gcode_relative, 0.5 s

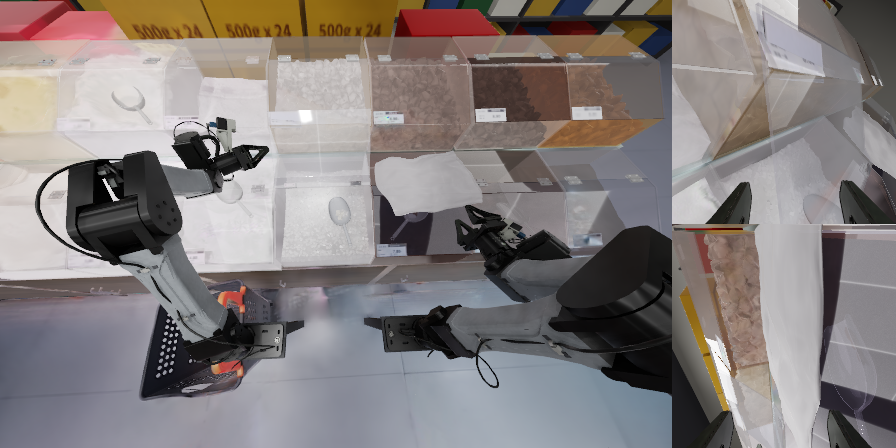R 298 -396 80, 95 15 -29, -29 0 -96, 59. L 536 210 126, 59 -80 -13, -60 -54 59, 53. Camera 52 -1 570, 43 -3 -90, -4 -100 1

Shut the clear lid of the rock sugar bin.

T1 G91 G1 X-0.1 Y0.1 Z8.2 A0.1 B0.1 C0.0 S59.9
T2 G91 G1 X0.5 Y-0.3 Z-0.8 A0.1 B-0.1 C0.1 S54.2
